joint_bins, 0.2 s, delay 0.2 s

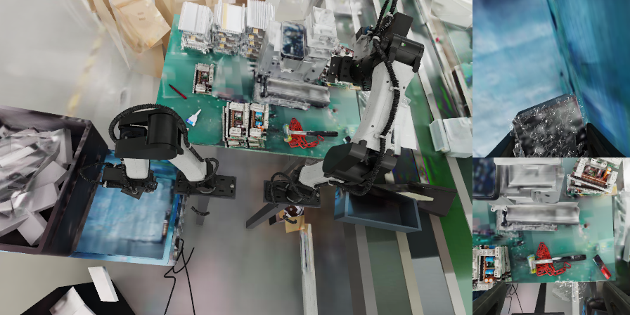R joints -14 78 99 -83 -5 -12, 280 -208 313, 48 -3 -87, -1 -100 2, 94. L joints 97 110 26 6 15 22, 15 407 -97, 23 24 -94, 94 -32 15, 64. Camera -263 169 875, 40 -12 -91, 6 -99 16

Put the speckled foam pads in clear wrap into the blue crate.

128 128 128 128 128 128 255 128 146 130 147 127 126 158
